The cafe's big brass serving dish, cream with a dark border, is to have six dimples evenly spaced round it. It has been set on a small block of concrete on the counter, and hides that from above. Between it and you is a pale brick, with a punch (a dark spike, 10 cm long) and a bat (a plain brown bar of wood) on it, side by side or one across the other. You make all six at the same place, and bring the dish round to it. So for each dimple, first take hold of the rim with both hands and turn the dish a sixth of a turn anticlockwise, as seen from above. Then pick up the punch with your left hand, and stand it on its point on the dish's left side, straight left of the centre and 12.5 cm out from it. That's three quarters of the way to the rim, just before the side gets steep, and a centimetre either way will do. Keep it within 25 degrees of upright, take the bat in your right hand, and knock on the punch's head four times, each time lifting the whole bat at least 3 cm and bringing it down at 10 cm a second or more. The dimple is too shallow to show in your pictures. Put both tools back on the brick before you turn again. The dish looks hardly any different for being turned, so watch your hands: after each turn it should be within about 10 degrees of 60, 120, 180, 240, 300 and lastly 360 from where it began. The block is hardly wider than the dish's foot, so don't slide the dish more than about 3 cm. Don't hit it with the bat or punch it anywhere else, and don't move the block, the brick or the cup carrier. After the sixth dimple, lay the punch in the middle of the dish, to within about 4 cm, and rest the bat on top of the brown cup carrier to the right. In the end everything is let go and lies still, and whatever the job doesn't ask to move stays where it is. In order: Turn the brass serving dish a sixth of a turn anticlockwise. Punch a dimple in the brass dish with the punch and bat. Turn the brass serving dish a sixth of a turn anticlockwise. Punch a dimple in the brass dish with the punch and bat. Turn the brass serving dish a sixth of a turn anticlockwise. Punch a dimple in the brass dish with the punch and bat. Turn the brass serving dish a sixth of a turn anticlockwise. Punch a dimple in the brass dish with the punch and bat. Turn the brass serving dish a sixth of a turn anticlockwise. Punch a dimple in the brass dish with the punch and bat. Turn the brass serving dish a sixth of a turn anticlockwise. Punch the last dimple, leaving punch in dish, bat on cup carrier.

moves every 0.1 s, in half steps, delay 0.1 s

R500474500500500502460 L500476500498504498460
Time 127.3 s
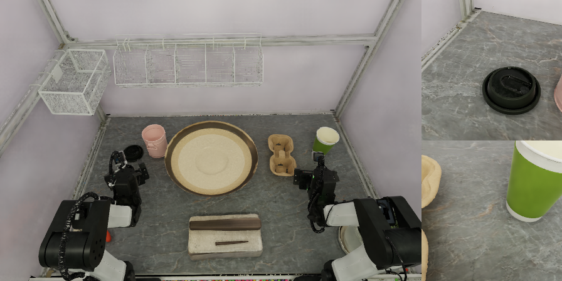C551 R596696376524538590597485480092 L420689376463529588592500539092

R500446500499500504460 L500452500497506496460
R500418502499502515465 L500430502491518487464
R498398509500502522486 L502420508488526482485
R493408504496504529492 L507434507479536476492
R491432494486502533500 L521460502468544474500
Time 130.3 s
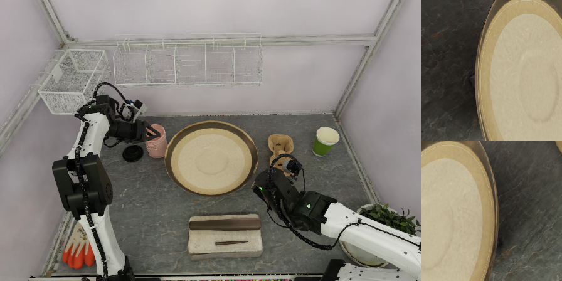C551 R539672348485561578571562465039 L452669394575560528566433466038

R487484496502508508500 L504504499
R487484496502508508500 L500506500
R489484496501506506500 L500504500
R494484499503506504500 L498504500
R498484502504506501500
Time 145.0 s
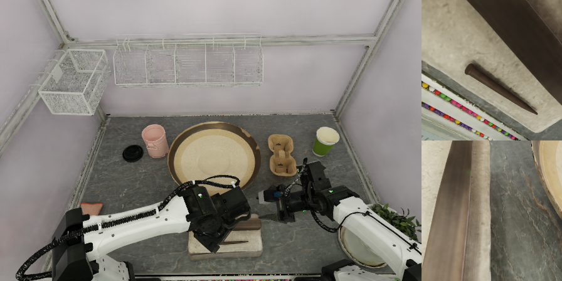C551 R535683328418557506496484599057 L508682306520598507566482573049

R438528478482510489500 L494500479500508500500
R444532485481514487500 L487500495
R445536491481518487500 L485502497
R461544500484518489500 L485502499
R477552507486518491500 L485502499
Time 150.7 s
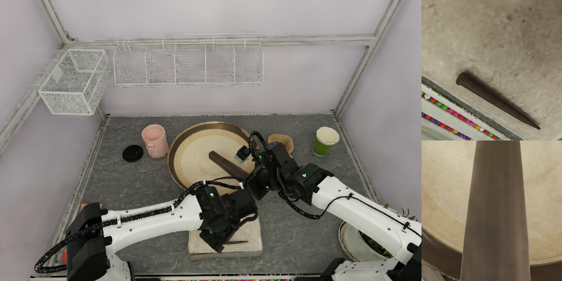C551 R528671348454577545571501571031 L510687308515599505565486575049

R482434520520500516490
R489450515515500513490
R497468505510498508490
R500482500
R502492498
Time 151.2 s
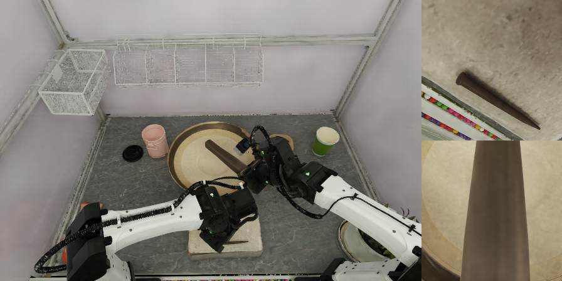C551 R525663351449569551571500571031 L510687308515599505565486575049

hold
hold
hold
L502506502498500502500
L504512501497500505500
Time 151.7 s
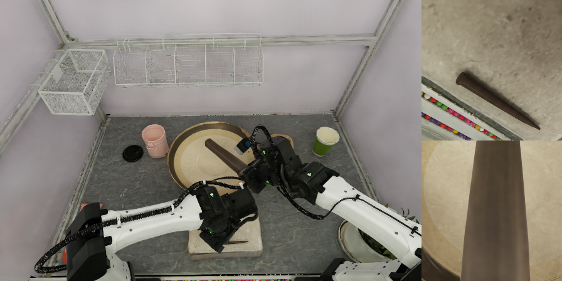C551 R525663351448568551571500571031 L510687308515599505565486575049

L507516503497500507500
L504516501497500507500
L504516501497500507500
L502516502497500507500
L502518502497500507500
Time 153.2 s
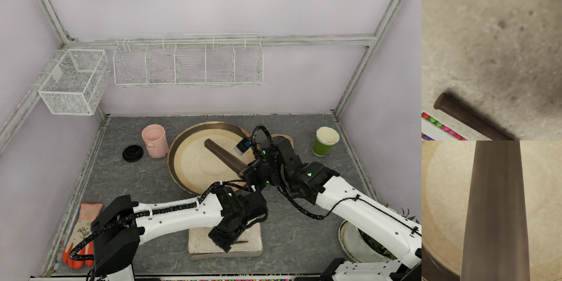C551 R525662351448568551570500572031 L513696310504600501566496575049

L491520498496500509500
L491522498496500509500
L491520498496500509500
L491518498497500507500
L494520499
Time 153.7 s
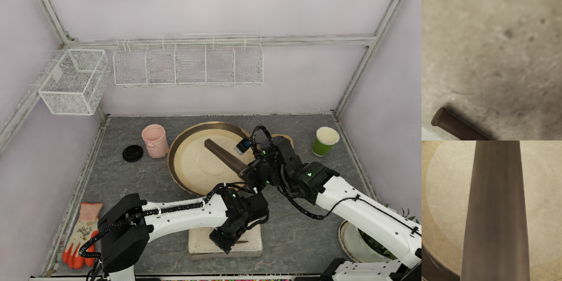C551 R525662351448568551570500572031 L513699309501600500566500575049

L494522499
L491524498
L489528496
L485532495497500507500
L485534495497500507500
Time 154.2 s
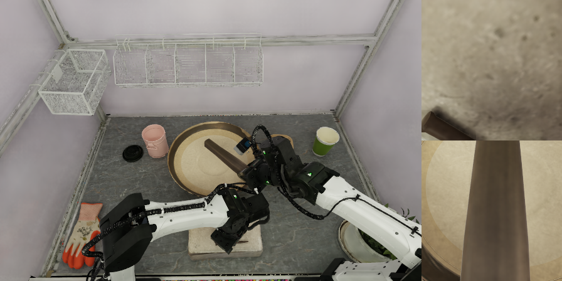C551 R525662351448568551570500572031 L514700310502600500566499575049

L500500500500500500500
hold
L500498500
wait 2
L496502499
L495504497
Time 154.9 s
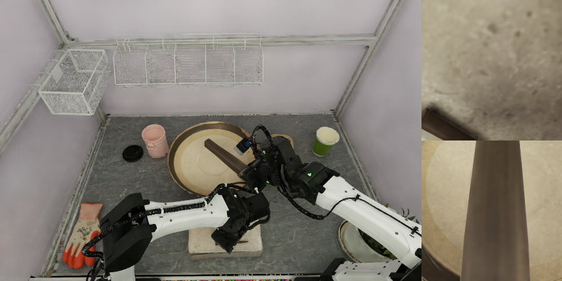C551 R525662351448568551570500572031 L515700310503600500566498575049

L495504497
L489500496
L480496494499500504500
L476496493497500507500
L471498489498500509500
L471498489498500509500
L476500491497500507500
L478504492
L480508492499500504496
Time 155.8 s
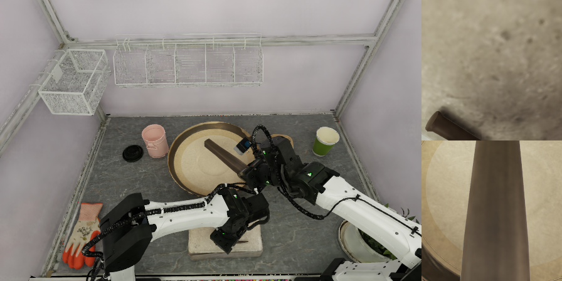C551 R525662351448568551570500572031 L513700310501600500566500575049

L482512493
L484510493498500502487
L482510493496500503489
L480508492497500505494
L477508488495500505500
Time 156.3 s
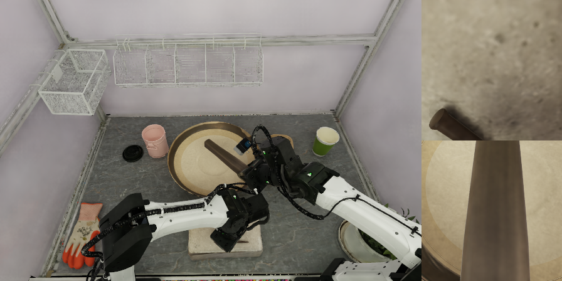C551 R525663351448568551570500572031 L514700310502600501566498575036

L477508488495500505500
L477508488495500505500
L477508488495500507488
L479508488494500509488
L477508486494500509493
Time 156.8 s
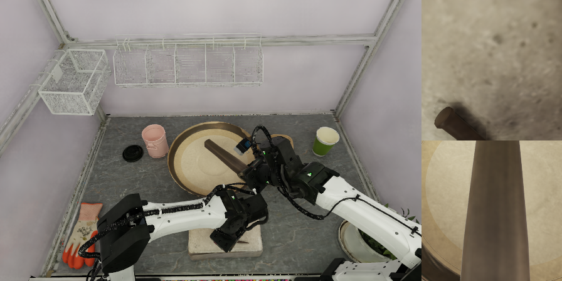C551 R525663351448568551570500572031 L514700311504600502566496575025

L477508486494500509500
L475508487494500509500
L477508486494500511500
L475508487494500511490
L475508489494500511490
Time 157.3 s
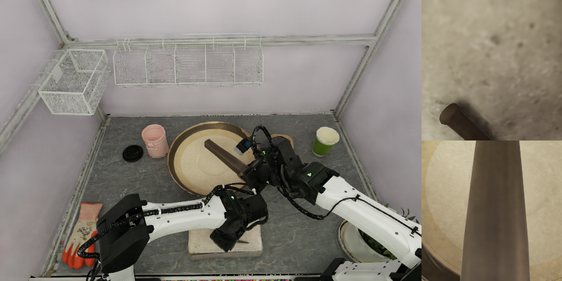C551 R525663351448568551570500572031 L514701311504600502566495575021

L475508487492500512494
L479508488494500509500
L478508490494500511500
L478508490494500511500
L478508490494500511483
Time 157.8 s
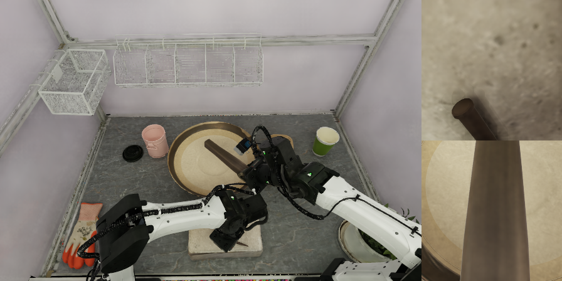C551 R525663351448568551570500572031 L514701310504600502566496575017

L480508490494500511483
L482508489494500509492
L482506489496500509492
L482506489496500509492
L482506489496500509492
L482508489496500509492
L482506489496500509492
L482506489496500509492
L482508489494500509492
L482508489496500509492
L482506489496500509492
L482506489496500509492
L482476489496500509492
L482446491496500509492
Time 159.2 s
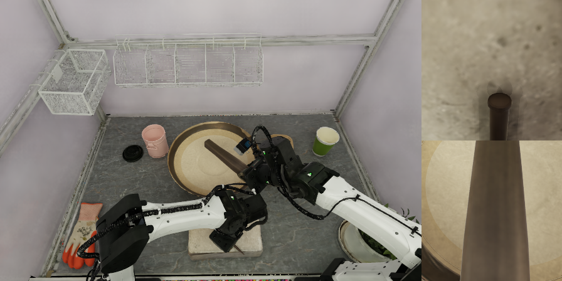C551 R525663351448568551570500572031 L513700310503600502566497575008

L484446493495500507492
L516424507513510493492
L529412515526520487492
L528396527537532482492
L527384535545538479492
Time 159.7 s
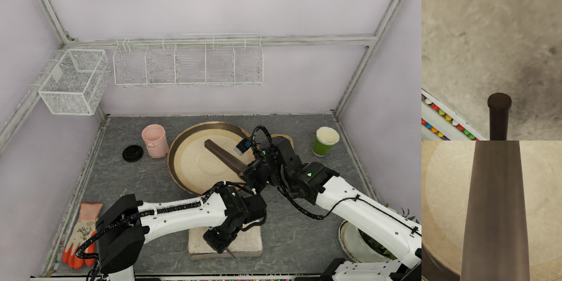C551 R525663351448568551570500572031 L506694307491600499569507572008

L517388554549542480492
L511398567551542482492
L506410580554544483492
L504418589553544481492
L501426598555544481492
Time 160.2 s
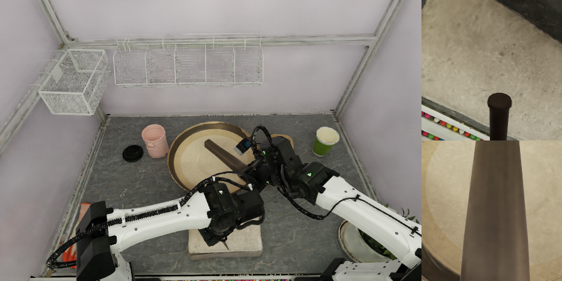C551 R525663351448568551570500572031 L503679314498598522586491550008

L500432604555544481492
L507432607557544478492
L514428609559546478492
L516422611560546476492
L518416613562546475492
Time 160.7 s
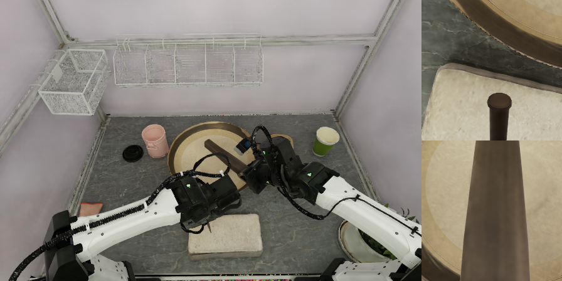C551 R525663351448569551570500572031 L494676327506592539596483524008

L518410613564546475492
L521406614566548474492
L522400612566548474492
L524396611568550474492
L526390611570552472492
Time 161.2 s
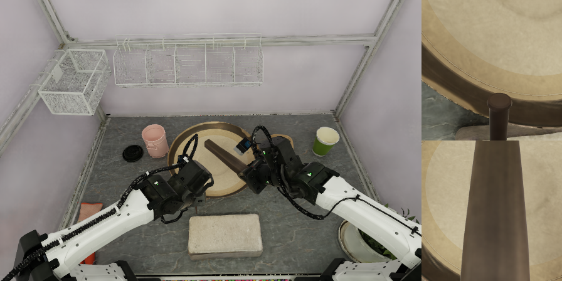C551 R525663351448569551570500572031 L486673341520583552598479496008

L527386613572552471492
L536388591562542473492
L536382591566542474492
L529380594570544474492
L513386607574546473492
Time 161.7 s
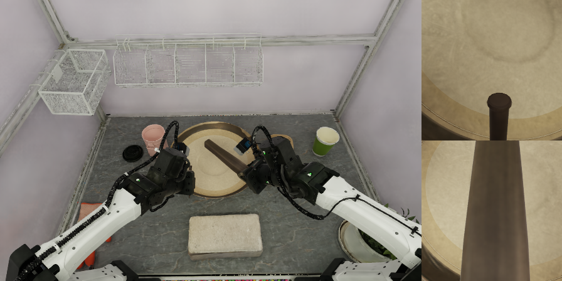C551 R525663351448569551570500572031 L484671352535574557593476473008

L518386590569536476492
L524384591571542478492
R491482496 L523388595575546479492
R482464491 L507398609578548480492
R469448488 L500402610582550482492
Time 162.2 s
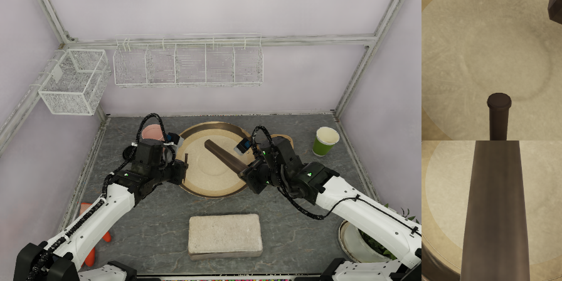C551 R525663350449570550570500571031 L478671365552561560584475452008

R454434487 L505396607586554483492
R446440495 L506402601591554484492
R449456502498506498490 L507406595589552486492
R465476507495506497490 L513400573581540488492
R473482516495506497490 L517406554574530491492
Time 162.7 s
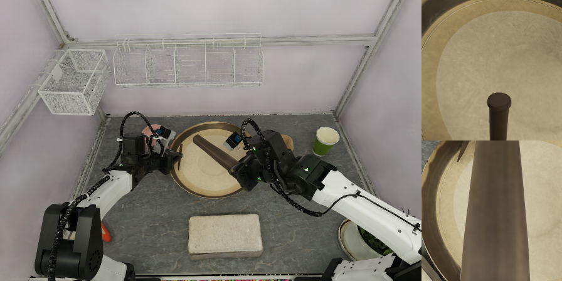C551 R516652348446568550568500573031 L474676379570545555569478431008

R478486521498506498490 L519410543566520495492
R475484526 L516428538558514494492
R472484524 L509444535550508496492
R479484516 L507438533546506497492
R484486511 L505442534542504498492
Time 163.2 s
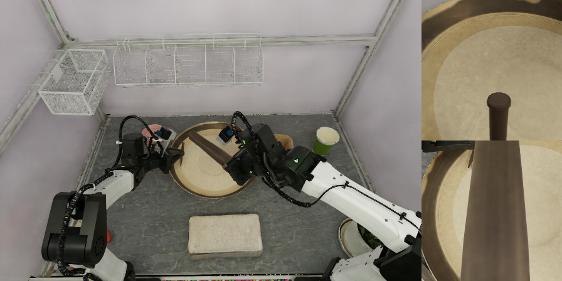C551 R513651352448569550569500572031 L476676380575537555563485424008

R489488506 L504448532538502498492
R489488506 L502454530538502498492
R489490506 L502458530535502499492
R489488506 L502464528533500500492
R489490504 L500470529531500500492
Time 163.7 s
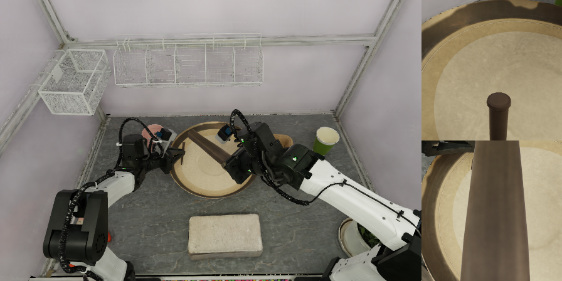C551 R512650352449569550570500572031 L476676381577533555561488422008

R492494502 L497470527529498500492
L497470527527498501492
L497468527525498501492
L497468527523496502492
L497468527523496502492
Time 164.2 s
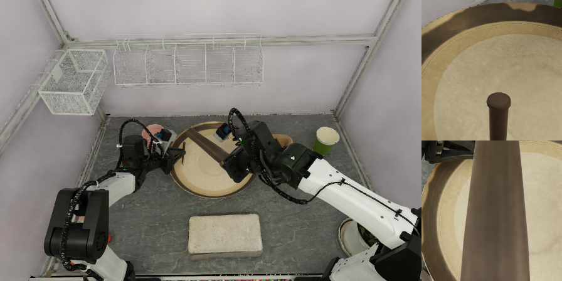C551 R511649352448569551570500571031 L477676381577531555561490421008

L497468527523496502492
L497468525523496502492
L496470523521496502492
L498470519518498500492
L499472515516498499492
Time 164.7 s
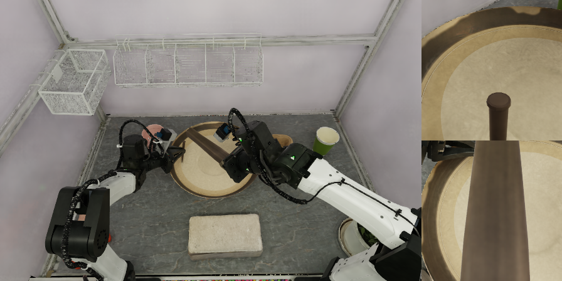C551 R511649352448569551570500571031 L476675383576530558562494422008

L500472510512500500492
L501474506510502498492
L503474504510504498492
L503476504508504498492
L502476502508504498492
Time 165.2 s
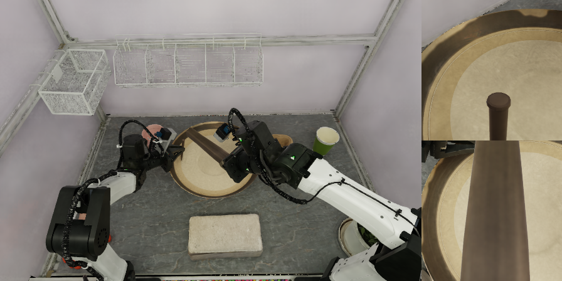C551 R511649352448569551570500571031 L476674384575528560563497422008

L504482499505504497492
L505488497
L505492495
L503496495
L501498496
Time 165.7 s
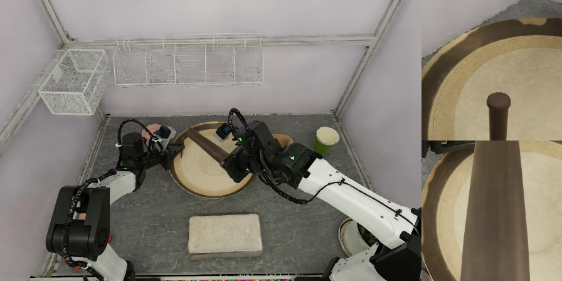C551 R511649352448569551570500571031 L476672385576526559562498421008

hold
hold
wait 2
L499502494
L498506488
L495510487
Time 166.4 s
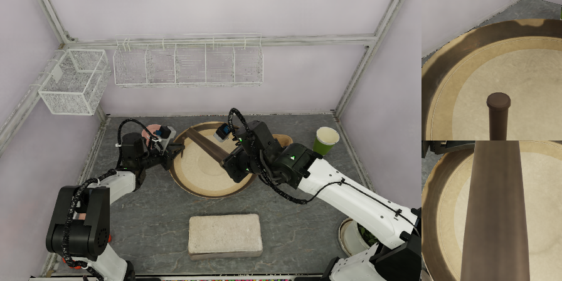C551 R511649352448569551570500571031 L476672385577526559561498421008

L497518486
L498522488
L500526490
L498530492496498501492
L499534494
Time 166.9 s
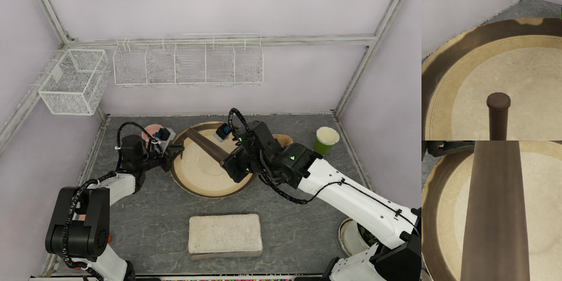C551 R511649352448569551570500571031 L476673383577525559561499421008

L499538494
L499544496494498501492
L499550496492498502492
L500554498492498502492
L499546496492498502492
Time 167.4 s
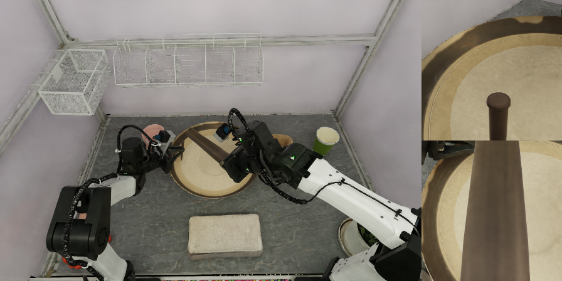C551 R511649352448569551570500571031 L476675383577524560561500421008

L499540496492498502492
L499540496490498502492
L499540496488498502492
L499540496488498502492
L499540496488498502492
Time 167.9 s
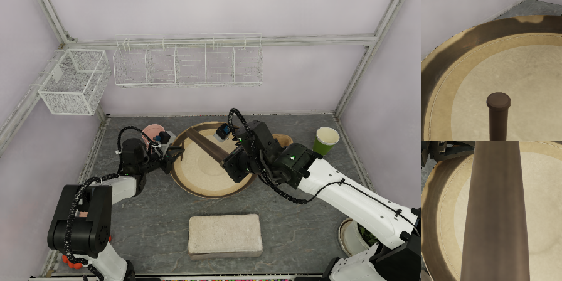C551 R511649352448569551570500571031 L476675383577523560561501421008

L499540494488498502492
L500500500500500500492
hold
hold
hold
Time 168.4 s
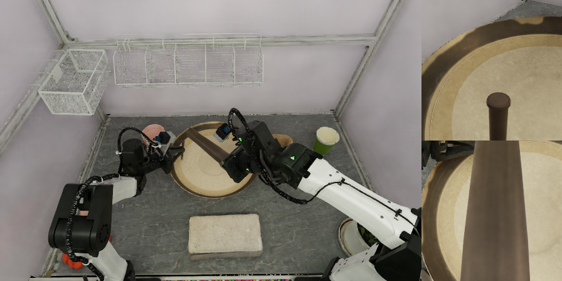C551 R511649352448569551570500571031 L476675384577522560561502421008

R479502518 L500502500
R458502537 L500504500
R443506552
R438510555
R439508553
R439502553
